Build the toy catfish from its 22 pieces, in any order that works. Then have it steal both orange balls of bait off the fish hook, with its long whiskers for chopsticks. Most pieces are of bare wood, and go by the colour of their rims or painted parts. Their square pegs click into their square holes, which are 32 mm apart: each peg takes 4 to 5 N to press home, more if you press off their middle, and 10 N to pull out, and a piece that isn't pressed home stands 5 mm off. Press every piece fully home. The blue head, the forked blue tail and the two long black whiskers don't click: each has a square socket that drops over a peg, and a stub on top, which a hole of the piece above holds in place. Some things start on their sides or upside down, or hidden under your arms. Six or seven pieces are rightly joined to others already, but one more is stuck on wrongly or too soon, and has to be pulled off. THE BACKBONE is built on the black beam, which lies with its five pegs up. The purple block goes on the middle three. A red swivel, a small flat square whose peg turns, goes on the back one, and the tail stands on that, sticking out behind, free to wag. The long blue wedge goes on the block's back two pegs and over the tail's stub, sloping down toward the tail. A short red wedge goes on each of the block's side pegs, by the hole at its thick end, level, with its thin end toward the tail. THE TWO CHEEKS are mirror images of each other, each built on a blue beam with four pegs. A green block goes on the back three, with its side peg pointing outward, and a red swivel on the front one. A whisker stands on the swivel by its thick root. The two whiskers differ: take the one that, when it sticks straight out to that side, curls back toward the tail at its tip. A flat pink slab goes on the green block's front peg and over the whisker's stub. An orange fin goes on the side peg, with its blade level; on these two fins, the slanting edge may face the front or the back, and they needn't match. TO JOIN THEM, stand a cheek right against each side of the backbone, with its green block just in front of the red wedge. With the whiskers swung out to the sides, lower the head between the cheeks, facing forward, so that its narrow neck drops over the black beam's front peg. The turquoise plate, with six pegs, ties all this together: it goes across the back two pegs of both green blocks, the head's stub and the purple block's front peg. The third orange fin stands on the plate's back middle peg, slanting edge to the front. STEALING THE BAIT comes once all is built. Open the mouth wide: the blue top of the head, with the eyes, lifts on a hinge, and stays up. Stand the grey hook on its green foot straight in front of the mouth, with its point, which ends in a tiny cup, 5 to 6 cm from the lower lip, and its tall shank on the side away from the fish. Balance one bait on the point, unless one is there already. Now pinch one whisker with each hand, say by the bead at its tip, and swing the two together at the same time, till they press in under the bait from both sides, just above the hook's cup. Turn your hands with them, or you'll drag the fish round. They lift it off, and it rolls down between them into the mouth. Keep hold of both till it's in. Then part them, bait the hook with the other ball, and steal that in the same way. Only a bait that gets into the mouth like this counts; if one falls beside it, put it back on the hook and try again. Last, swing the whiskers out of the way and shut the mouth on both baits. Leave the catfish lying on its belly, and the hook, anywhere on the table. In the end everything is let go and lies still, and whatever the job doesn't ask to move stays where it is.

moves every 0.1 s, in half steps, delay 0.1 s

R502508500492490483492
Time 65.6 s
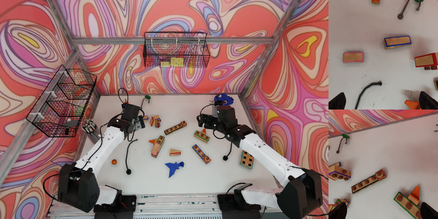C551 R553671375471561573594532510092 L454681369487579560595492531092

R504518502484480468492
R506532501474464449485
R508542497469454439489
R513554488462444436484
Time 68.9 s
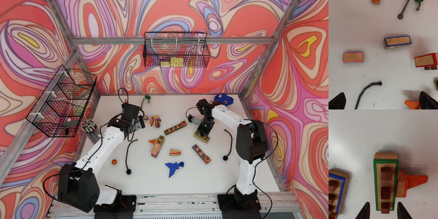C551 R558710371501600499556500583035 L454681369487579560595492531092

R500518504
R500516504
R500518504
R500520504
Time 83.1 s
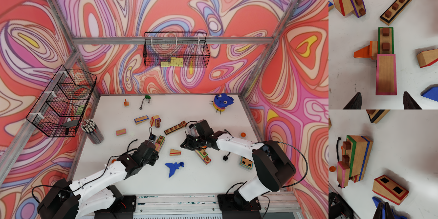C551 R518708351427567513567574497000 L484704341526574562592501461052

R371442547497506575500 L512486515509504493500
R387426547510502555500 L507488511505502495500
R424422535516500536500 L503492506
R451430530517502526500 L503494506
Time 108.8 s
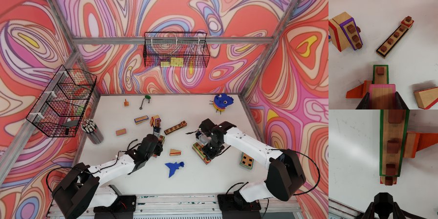C551 R559702333500600496581503559024 L491699354533559573592498460030

R507512509504504496490
R507512507502504496490
R507510507502504496490
R505510507502504496490
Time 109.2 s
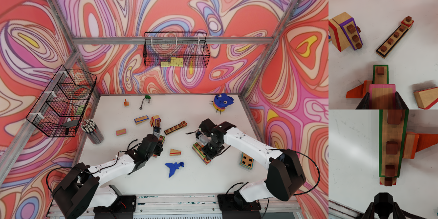C551 R559702333500600496581502559024 L491699354533559573592498460030

R507510507502504496490
R507510507502504496490
R507510507502504496490
R505510507502504496490
R505510507502504496490
R505508507
R505506505
R505506505
R505506505
R505506505
R505506505
R504506504
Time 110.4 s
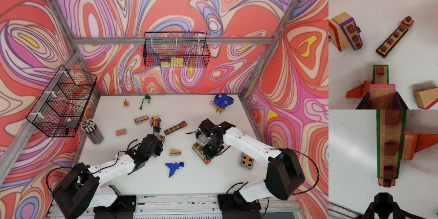C551 R559702333501600497581501558024 L491699354533559573592498460030

R502504502
hold
hold
hold
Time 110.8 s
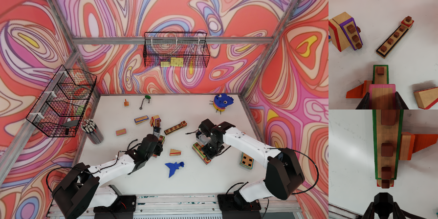C551 R559703334502600497582501558024 L491699354533559573592498460030

R502508500
R502512500500502498490
R502514500
R502516502
R502516502502502498490
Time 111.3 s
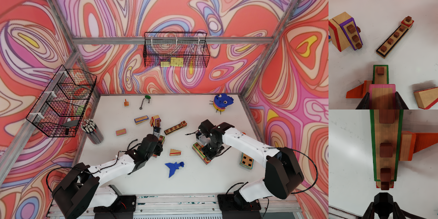C551 R560705333502600496582500557024 L491699354533559573592498460030

R502514502
R502508502
R500504502
hold
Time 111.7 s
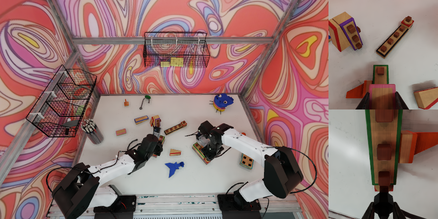C551 R560707333503600497583499556024 L491699354533559573592498460030

hold
hold
hold
hold
R500502500
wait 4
